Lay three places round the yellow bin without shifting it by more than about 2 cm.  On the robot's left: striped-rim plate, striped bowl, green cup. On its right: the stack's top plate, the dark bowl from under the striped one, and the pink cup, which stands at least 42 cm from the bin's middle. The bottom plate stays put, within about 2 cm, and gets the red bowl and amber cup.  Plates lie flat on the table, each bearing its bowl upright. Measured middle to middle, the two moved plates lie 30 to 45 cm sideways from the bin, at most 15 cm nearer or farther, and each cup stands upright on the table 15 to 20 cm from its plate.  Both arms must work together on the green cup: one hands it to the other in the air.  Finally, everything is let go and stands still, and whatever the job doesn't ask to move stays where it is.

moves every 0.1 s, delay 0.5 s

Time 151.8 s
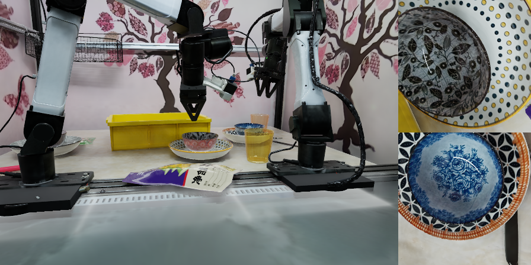C511 R560509485481598504585515550043 L496519424501594535498535406043

L496490494
L497490494498499498500
L497490494498499498500
L497490494498499498500
L497490494498499498500
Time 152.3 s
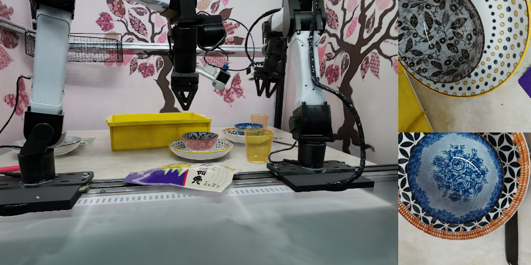C511 R560509485481598504585515550043 L492513421499594534497534406043

L498490494498499498500
L498490495498499497500
L498491495499499497500
L499492495499499497500
L499492495498499497500
L499493495
L499493495
L499493495
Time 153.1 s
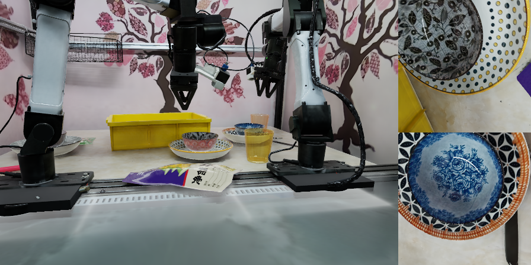C511 R560509485481598504585515550043 L491513421499594534497534406043

L499494495
L499494496
L500495497
L500497498
L500498498
L500498498
